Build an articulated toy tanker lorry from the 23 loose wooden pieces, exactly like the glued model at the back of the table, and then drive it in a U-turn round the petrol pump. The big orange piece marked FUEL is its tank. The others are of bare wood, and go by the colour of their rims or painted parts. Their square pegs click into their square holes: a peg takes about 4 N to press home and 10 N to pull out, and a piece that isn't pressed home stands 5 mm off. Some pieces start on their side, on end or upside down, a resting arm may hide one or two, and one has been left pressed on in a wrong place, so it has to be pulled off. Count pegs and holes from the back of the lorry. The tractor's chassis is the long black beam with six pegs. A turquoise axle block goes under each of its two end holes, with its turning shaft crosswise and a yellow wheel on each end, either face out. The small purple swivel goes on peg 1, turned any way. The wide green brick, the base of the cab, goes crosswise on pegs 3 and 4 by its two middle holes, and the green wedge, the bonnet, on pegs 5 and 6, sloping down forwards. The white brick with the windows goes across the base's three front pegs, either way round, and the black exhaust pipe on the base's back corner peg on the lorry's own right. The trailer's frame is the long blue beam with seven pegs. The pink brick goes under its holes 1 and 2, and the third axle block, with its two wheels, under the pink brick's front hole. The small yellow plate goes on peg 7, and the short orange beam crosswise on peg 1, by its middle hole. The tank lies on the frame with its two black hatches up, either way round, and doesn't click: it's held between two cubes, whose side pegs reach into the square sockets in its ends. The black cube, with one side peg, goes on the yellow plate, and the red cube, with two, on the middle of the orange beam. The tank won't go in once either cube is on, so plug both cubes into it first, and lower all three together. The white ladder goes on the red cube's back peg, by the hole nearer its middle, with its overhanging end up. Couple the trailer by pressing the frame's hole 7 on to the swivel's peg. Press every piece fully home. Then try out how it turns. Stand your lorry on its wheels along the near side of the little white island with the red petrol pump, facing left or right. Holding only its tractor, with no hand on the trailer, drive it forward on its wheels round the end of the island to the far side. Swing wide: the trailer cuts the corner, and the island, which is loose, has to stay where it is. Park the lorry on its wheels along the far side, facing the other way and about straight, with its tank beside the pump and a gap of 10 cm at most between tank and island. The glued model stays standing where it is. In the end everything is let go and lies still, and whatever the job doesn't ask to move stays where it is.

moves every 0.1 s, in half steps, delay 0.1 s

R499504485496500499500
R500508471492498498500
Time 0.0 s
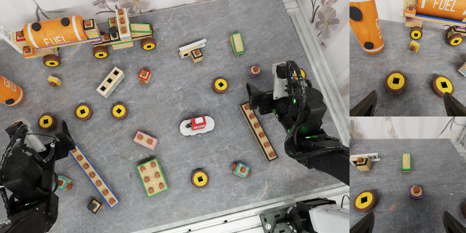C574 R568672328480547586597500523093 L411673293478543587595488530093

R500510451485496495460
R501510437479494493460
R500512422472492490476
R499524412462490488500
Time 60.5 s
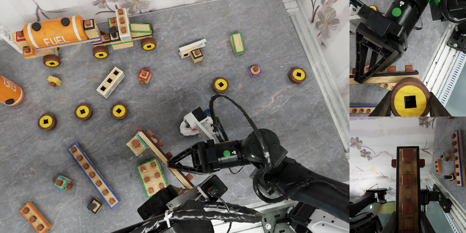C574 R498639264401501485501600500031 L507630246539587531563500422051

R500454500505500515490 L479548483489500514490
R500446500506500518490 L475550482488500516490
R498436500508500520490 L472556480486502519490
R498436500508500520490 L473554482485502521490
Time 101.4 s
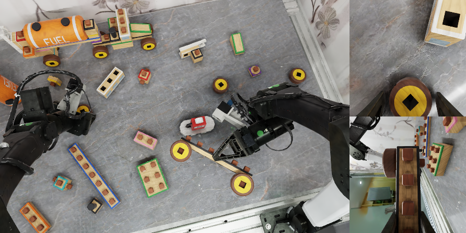C574 R526658269412514455510599510031 L430690309518586547594500465062

L500498500500500500460
L500498500500500500460
L500498500500500500460
L500498500500500500460
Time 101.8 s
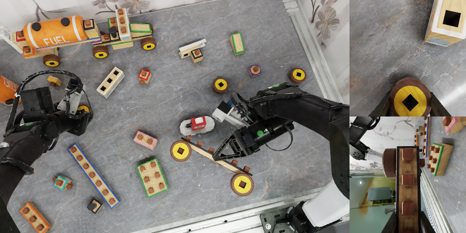C574 R526658269412514455510599510031 L430690309518586547594500465051

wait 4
R498492502506500501490
R496484501511498504490
R491472504521496509490
R489460506528496512490
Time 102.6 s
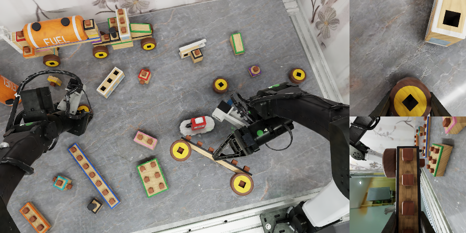C574 R525658269412514455510599511031 L430690309518586547594500465051

R485450505539494517490
R481448502545492520490
R477450503551490521490
R474456505552490524490
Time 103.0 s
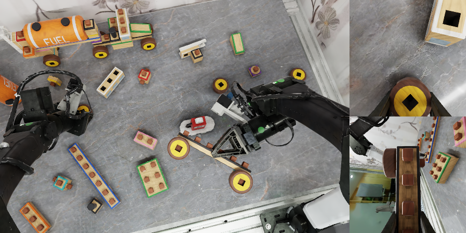C574 R523652271412516455503596527031 L430690309518586547594500465051

R474460507554492524490
R474462509554492526490
R471464512556492526490
R468464516553490528490
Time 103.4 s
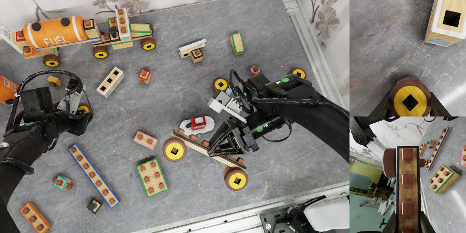C574 R520647273412518456493587549031 L430690309518586547594500465051

R468466516555490528490
R468466516555490528490
R468466514557490531490
R468466514559490531490
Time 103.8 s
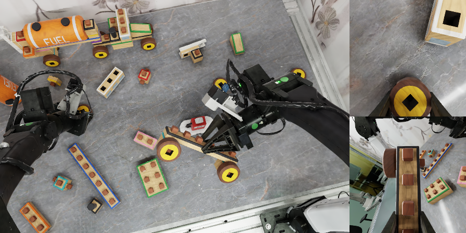C574 R516644275412519456482573566031 L430690309518586547594500465051

R468466516561490531490
R468466516562490534490
R466466515562490534490
R466468517564490534490
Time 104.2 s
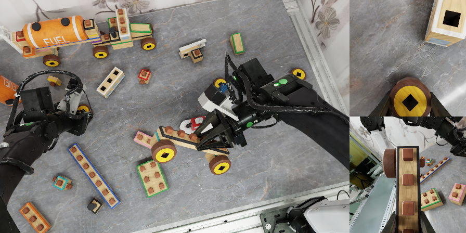C574 R512642277412519456472554580031 L430690309518586547594500465051

R464468517564490534490
R466470517564490534490
R466470517564490534490
R466470517566490535490
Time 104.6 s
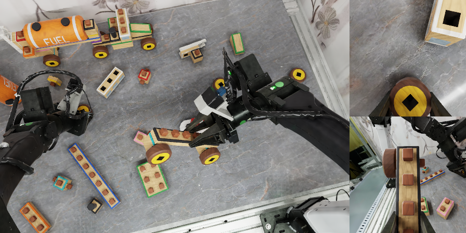C574 R507640279412518457463531588031 L430690309518587547594500465051

R473474513551492527490
R472476515549494527490
R474478515547494527490
R472480515546494524490
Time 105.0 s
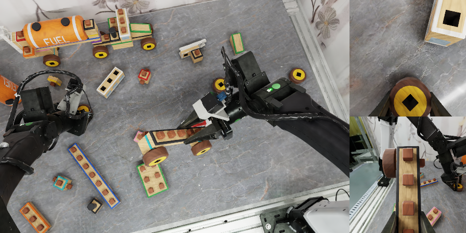C574 R504638281411517457458509590031 L430690309518587547594500465051

R473482511544494524490
R473486513544494524490
R472488515544494524490
R477492513537496520490
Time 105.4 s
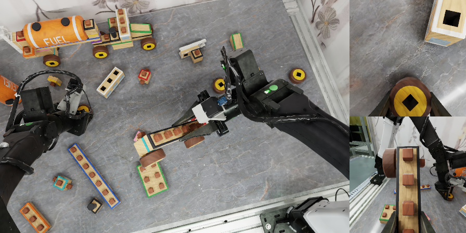C574 R502636282411515457456491589031 L430690309518587547594500465051

R481494510528498514490
R486496507520498510490
R489498506517498508490
R489500504513498505490
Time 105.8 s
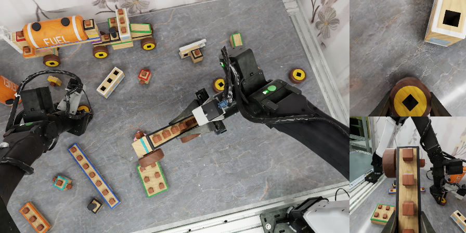C574 R500635283411514458455482588031 L430690309518587547594500465051

R489498504513498505490
R491498504511500504490
R493496505509500504490
R497496505506502501490
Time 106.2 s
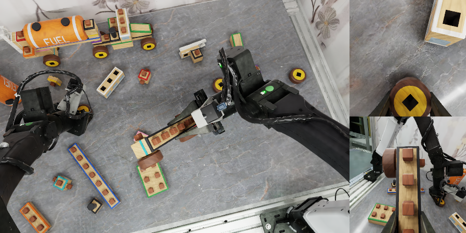C574 R499636283411515457455477586031 L430690309518587547594500465051

hold
hold
hold
hold
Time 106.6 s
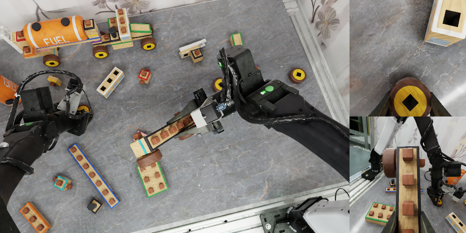C574 R499636284410515458455475586031 L430690309518587547594500465051

hold
R500496498
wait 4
R491496504512498509490
R482496508527494518490
R475496511538492524490
R472502515544492526490
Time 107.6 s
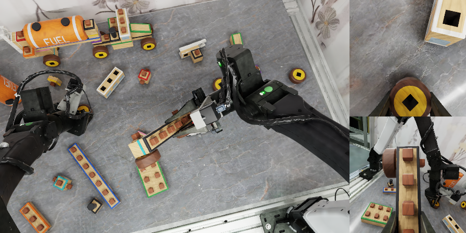C574 R498634284410514458456468584031 L430690309518587547594500465051

R470508518545492528490
R469510522547492529490
R467512521549492531490 L500482500
R467512521551492531490 L500466500
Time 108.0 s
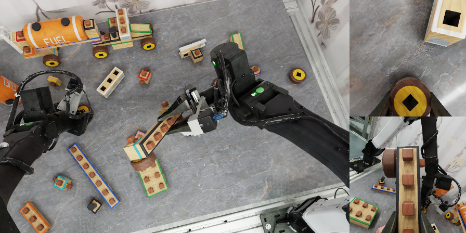C574 R493634286410512457458447573031 L430690309518587547594499465051

R467512520550492533490 L502436498500504500490
R467510520548492533490 L504412501504506501490
R476508515538494524490 L504424501504506501490
R479508514534496524490 L510426492502510500490
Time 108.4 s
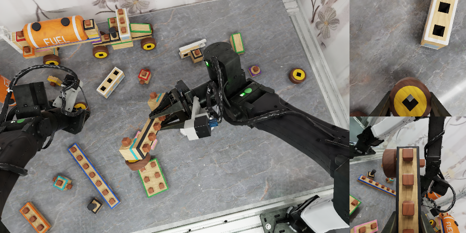C574 R489636288411509456464427558031 L430681309518587547593500464051

R481508512534496524490 L516432481498512500490
R479514514534494524490 L520424476497516497490
R483518511525496516490 L518438483498512498490
R483518511525496516490 L520434482501514496490
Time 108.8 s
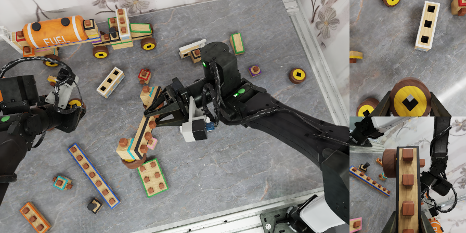C574 R486636290410507456471416546031 L431669307519587546592501461051

R483514511527496518490 L524436472499516496490
R479518512530494521490 L529424467499520496490
R484518509523496517490 L525434477501518496490
R484520509523496517490 L530432474501518496490
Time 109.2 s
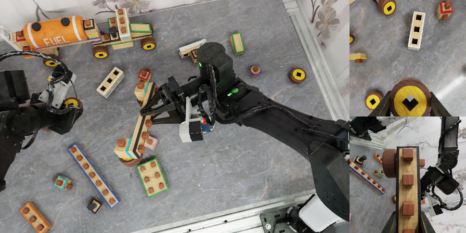C574 R483637291411505455477410536031 L433659304521587545590501456051

R484520509527496518490 L534436466499520496490
R481524510528494520490 L539428459497522495490
R484524509523496517490 L531440470499518494490
R486524509523496517490 L534440464501518494490
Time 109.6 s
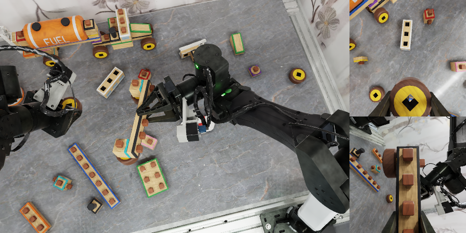C574 R481639292411503454483405526031 L437648300524587543586501449051

R486524509525496518490 L538444455499518494490
R483526511527496518490 L546436448497522495490
R486524507521498515490 L539444463501518494490
R489526506519498514490 L541448460501518494490
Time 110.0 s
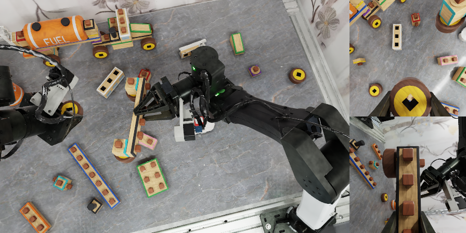C574 R479641293412502452490402516031 L441639295528587541582501443051

R490526506519498514490 L543456450499518494490
R488530508519498514490 L553450442497520495490
R490526508516500512490 L542456456499516494490
R490526506514500509490 L545460452501516494490
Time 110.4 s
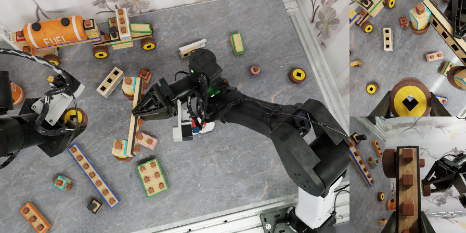C574 R477643293413500451495400508031 L447632288531587539578500437051

R492524507514500509490 L547472445499516494490
R492528509514500509490 L556474438499516496490
R492528507511500506490 L557488435497514495490
R495524505507502504490 L550506439495510495490
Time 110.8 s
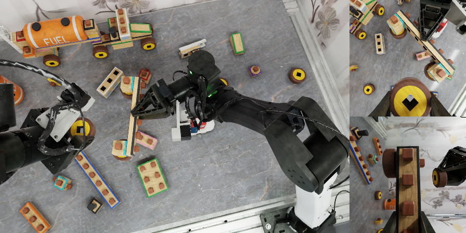C574 R477644294413499450499400502031 L455625280535586538572502431051

R497518503 L540520447493506496490
R497516503 L523522470493502496490
R497516503 L514528485497500497490
R497516503 L508534493496500499490
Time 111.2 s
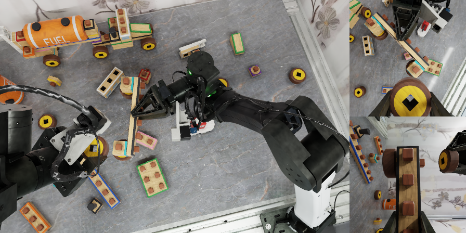C574 R476645294413499450501400500031 L461625271538586535568500427051

R497516503 L509538496
R497514503 L512530503
R499512504 L509522508505500497490
R500506502 L506518510
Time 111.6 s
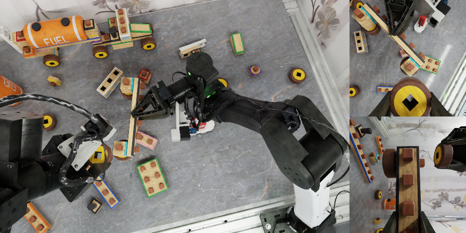C574 R476646294413500450501400499031 L462630268538587532568498426051

L503518513505500497490
L503522513
L503524513
L503518513
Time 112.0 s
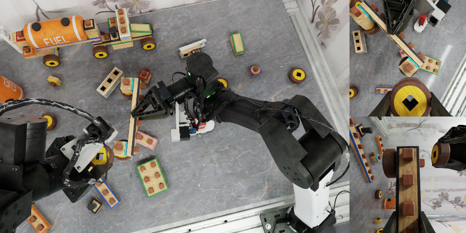C574 R476647294413500450501400499031 L463632268538587532568498426051

L503510513
L503504513
L504506511
L502506509
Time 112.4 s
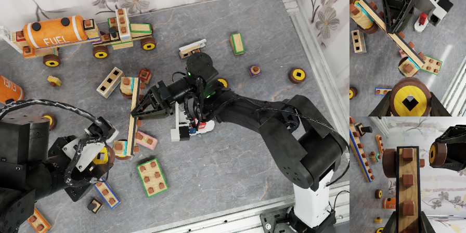C574 R476647294413500451501400499031 L463633269538587532568498426051

L503506507
L503502505
L503500503
hold
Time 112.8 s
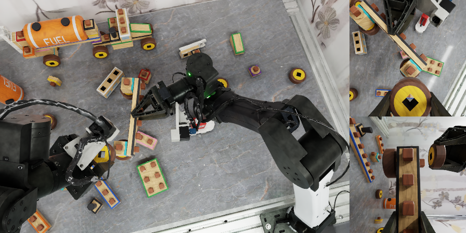C574 R476647294413500451501400499031 L463634270538586533568499426051

hold
hold
hold
L507506504500500500490
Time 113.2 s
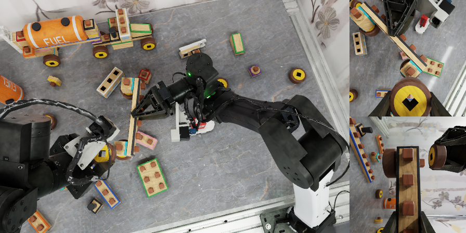C574 R476647294413500451501400499031 L463634270539586534567499426051

L514512511502498500490
L519516516
L518516520
L513514523503496503490
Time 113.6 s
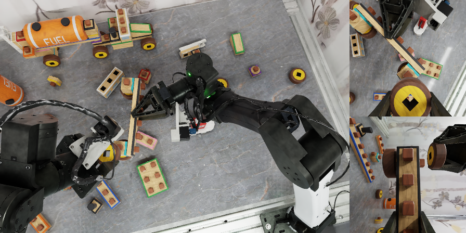C574 R476647294413500451501400499031 L466635270540585534567498426051

L509518522503494505490
L508522522501494506490
L506522522501494506490
L504520521501494506490
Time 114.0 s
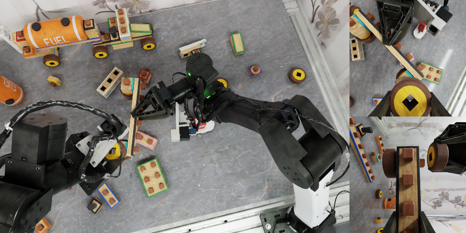C574 R476647294413500451501400499031 L468636272540584536568499426051

L504520519501496506490
L501518516501496506490
L497516516499496506490
L495514513499496506490
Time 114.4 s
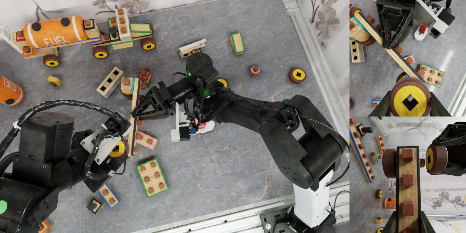C574 R476647294413500451501400499031 L469637273540584537568500427051

L496512511499498506490
L494512511499498506490
L494512509499498506490
L496510509
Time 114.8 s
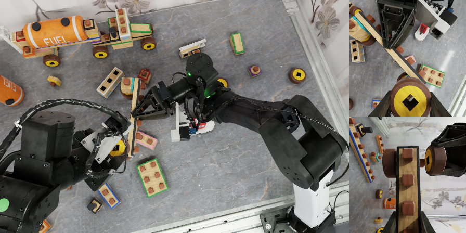C574 R476647294413500451501400499031 L469638274539584537569500427051

L497504505
hold
hold
hold
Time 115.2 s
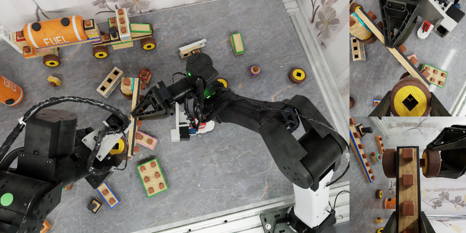C574 R476647294413500451501400499031 L469639275537585537569501428051

hold
hold
L502496500
L502496500
L502496500
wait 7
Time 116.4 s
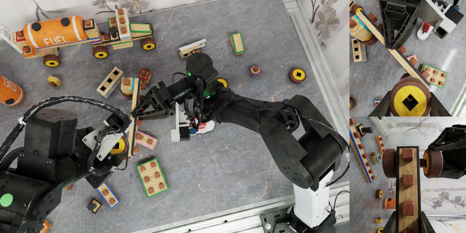C574 R476647294413500451501400499031 L469639275538585537569501428051

hold
L500504498
L498506498
L498508498
L498508498498500502490
L498510498
L498512498
L498514498496500501490
L498514498
L498518498
L499516496494500501490
L499516496
L499516496
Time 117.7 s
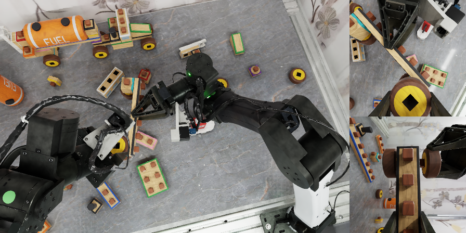C574 R476647294413500451501400499031 L469640275537586536569500428051

L499512496
L499508496
L499508496
L499508496
L499508496
L499508496
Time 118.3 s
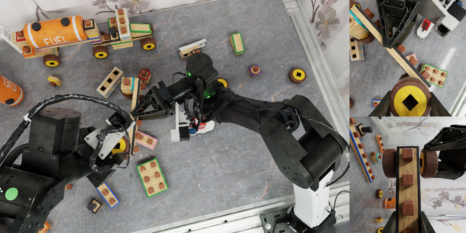C574 R476647294413500451501400499031 L469641275537586535569500428051

L499506496
L499506496
L501504496
L501504496
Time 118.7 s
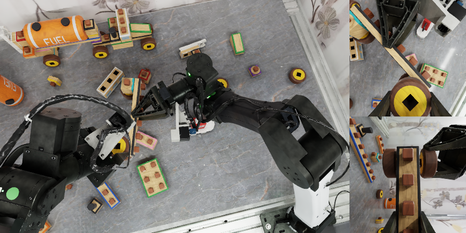C574 R476647294413500451500400500031 L469641275537586535569500427051

L501504496
L498502498
L499502496
L501502496
L501502496
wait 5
R500488500503500505490 L496516491495500503490
R500476500505500505490 L493530486491498504490
R500468502505500507490 L490540481486498507490
R498462502505500507490 L486546479484498509490
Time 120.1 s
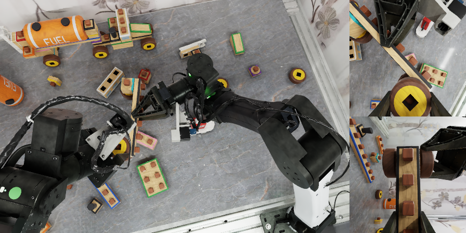C574 R476647294413500450501400499031 L469642274538586534569499427051

R498454502507500508490 L485552474481498510490
R498448502509500508490 L484560472479498512490
R498444502509500508490 L483556474477498511490
R498444502509502508490 L483554476477496511490
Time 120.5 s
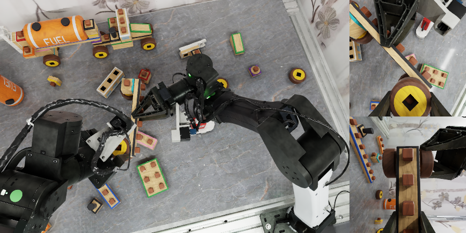C574 R476648294413500450501400499031 L469643274538585535568500427051

R498454502505502507490 L486538481481498510490
R498460502505502505490 L489526485486498507490
R497466503503502505490 L490518490488498508490
R499472504 L493512492490498506490
R497472503 L493510492490498506490
R497476503502502502490 L493506496493498505490
